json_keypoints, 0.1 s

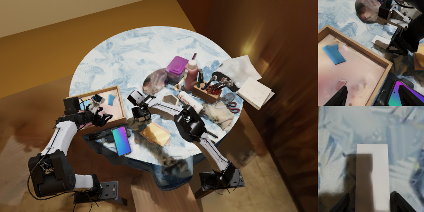R 413 76 17, 37 19 -91, 28 -96 -9, 65. L 357 251 148, 54 -56 -63, -70 -72 4, 74. Camera -139 -7 942, 54 -3 -84, -9 -100 -2
{"right": {"points": [368.9, 53.2, 126.3, 400.9, 117.2, 21.0, 424.7, 35.6, 13.2]}, "left": {"points": [292.7, 318.1, 223.5, 324.2, 217.2, 149.7, 389.8, 284.6, 145.7]}}

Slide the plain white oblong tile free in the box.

{"right": {"points": [367.9, 52.5, 125.0, 404.5, 96.5, 17.0, 417.2, 52.7, 13.2]}, "left": {"points": [292.5, 317.9, 223.6, 324.4, 217.3, 149.8, 389.4, 284.1, 145.8]}}
